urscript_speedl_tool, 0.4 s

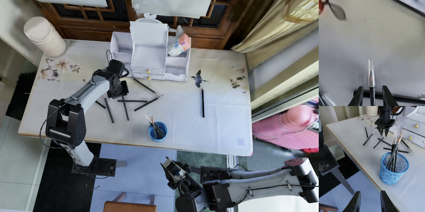R 27 719 -7, -64 42 64, 71 -1 71, 30. L -198 853 338, 4 99 13, 96 -8 26, 29. Camera 885, 0 95 30, 100 0 0

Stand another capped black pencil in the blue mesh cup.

speedl(in_tool([0.000, 0.000, 0.000, 0.00, 0.00, 0.00]), a=5) # right
rq_move(173) # right
speedl(in_tool([-0.002, -0.001, 0.022, 0.00, 0.00, 0.00]), a=5) # left
rq_move(172) # left
